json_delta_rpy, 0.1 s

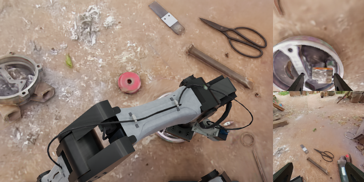R 215 -293 442, 95 0 -31, 0 -100 0, 92. L 183 -137 44, 0 2 -100, -92 38 0, 51. Camera 0 -3 854, 33 -2 -94, -1 -100 2

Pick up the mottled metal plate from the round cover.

{"left": {"position": {"x": -0.3, "y": 1.1, "z": -2.4}, "grip": 0.54}}
